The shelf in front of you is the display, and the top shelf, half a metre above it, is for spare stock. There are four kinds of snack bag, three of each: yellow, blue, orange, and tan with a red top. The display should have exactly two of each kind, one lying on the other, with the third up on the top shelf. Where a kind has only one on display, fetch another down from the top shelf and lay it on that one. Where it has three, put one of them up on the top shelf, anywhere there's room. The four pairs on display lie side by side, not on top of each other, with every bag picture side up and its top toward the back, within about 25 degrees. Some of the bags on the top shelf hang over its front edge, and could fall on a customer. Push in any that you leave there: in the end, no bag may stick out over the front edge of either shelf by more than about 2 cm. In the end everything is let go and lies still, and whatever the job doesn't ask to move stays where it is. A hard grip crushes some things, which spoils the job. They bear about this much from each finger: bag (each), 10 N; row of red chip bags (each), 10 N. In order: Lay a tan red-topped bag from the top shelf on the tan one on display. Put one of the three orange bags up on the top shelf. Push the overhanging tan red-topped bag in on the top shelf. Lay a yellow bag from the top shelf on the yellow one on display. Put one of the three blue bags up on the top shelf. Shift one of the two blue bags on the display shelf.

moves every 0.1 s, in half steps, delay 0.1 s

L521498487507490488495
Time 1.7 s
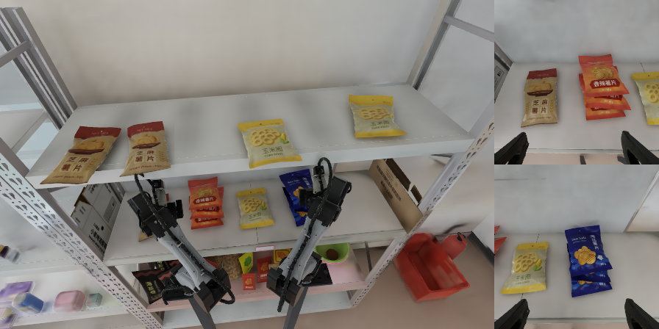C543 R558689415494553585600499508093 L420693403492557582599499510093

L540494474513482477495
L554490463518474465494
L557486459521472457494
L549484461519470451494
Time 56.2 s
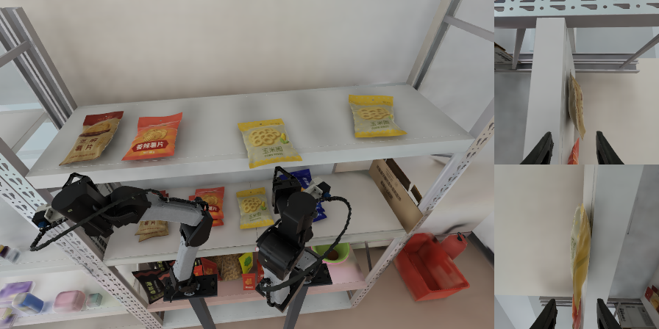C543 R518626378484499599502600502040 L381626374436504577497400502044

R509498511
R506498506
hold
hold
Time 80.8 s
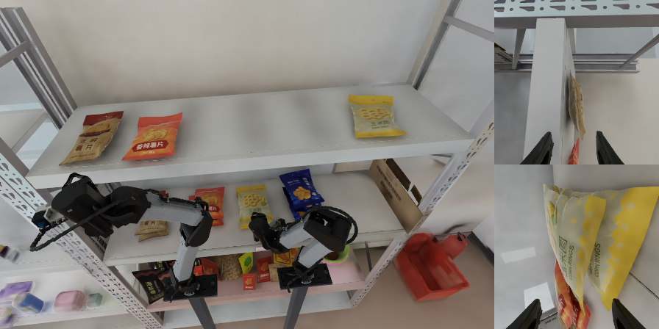C543 R503750424474545585510589456069 L381626374436504577497400502044

R525514478501504488500
R525516484499504488500
R523514489499504490500
R522512493499504490500
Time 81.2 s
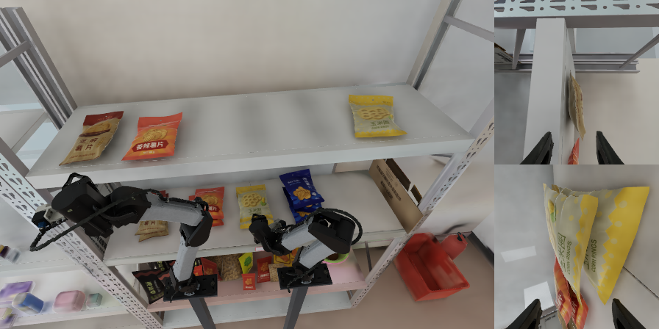C543 R504750421474545585511589456069 L381626374436504577497400502044

R520510493501504490500
R520512493501504490500
R516512493500502492500
R510506497
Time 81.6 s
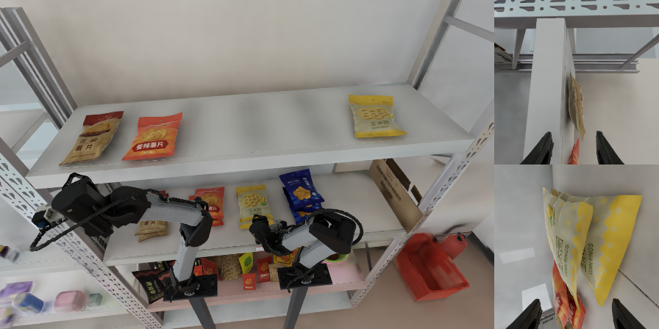C543 R505751421476546586513589456069 L381626374436504577497400502044

R504502498
hold
hold
hold
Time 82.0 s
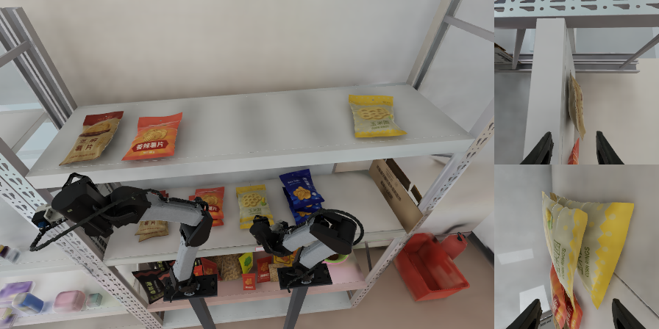C543 R507751421478546586514589456069 L381626374436504577497400502044

R516482501500498500495
R532464502500496500495
R550450505500494502494
R560458508496492496494
R566482508493488488494
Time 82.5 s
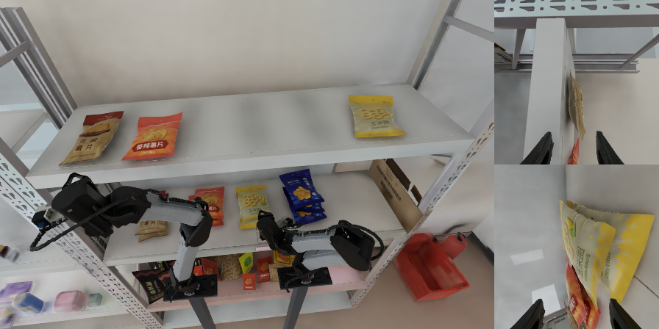C543 R512741423476539589505592461062 L381626374436504577497400502044

R565492510491484483494
R536508502489482483494
R526506506491478487494
R523502513495476492494
